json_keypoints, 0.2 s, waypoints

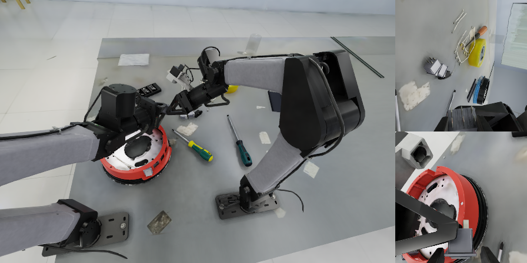R 306 -27 130, 7 79 -60, 69 -48 -55, 37. L 310 6 134, 66 -61 -43, 36 -25 90, 27. Camera -80 1 555, 55 -18 -81, -19 -98 9
{"right": {"points": [297.9, -121.8, 202.2, 286.5, -12.9, 145.4, 325.7, -40.1, 114.1]}, "left": {"points": [229.8, 79.0, 185.8, 318.1, 0.2, 154.8, 301.1, 11.9, 112.5]}}

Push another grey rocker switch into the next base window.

{"right": {"points": [297.9, -121.6, 203.0, 286.4, -12.8, 146.0, 326.1, -40.2, 114.7]}, "left": {"points": [230.0, 78.8, 186.4, 316.6, 1.3, 151.2, 303.4, 10.2, 118.2]}}
